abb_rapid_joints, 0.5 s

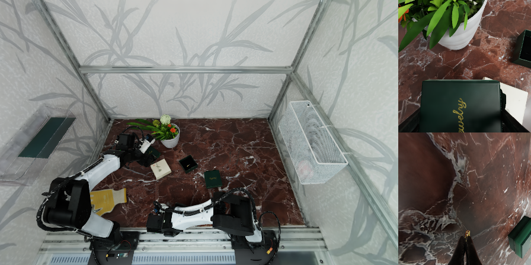R joints 85 112 69 -50 34 14, 121 13 27, 55 -10 -83, 79 -28 55, 4. L joints -8 89 56 -19 15 25, 385 202 110, 53 -35 -77, -61 -79 -5, 85. Camera -115 -59 905, 63 -1 -77, -1 -100 0
T_ROB_R: MoveAbsJ [85.0,112.3,69.3,-49.8,34.2,14.3], vmax, fine, tool0;
T_ROB_R: g_MoveTo 3.6;
T_ROB_L: MoveAbsJ [-7.6,89.1,55.6,-19.4,15.4,25.0], vmax, fine, tool0;
T_ROB_L: g_MoveTo 85.0;

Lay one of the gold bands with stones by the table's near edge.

T_ROB_R: MoveAbsJ [85.4,113.9,69.1,-49.7,36.3,14.9], vmax, fine, tool0;
T_ROB_R: g_MoveTo 17.2;
T_ROB_L: g_MoveTo 82.1;
